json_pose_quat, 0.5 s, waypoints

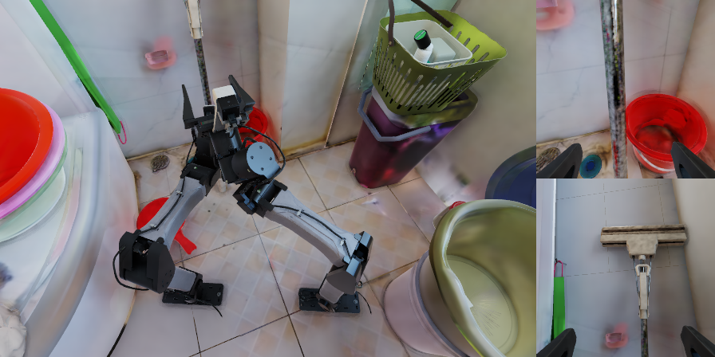R 288 105 637, 75 34 56, 46 -89 -8, 92. L 463 178 353, 96 19 -18, 18 -98 -5, 78. Camera -133 -32 957, 55 3 -84, 5 -100 0
{"right": {"position": [0.288, 0.105, 0.637], "rotation": [0.227, -0.461, -0.077, -0.855], "gripper": 0.092}, "left": {"position": [0.463, 0.178, 0.353], "rotation": [0.080, -0.767, -0.053, -0.634], "gripper": 0.078}}

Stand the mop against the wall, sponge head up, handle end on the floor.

{"right": {"position": [0.287, 0.106, 0.637], "rotation": [0.227, -0.460, -0.075, -0.855]}, "left": {"position": [0.464, 0.182, 0.361], "rotation": [0.088, -0.756, -0.057, -0.646]}}
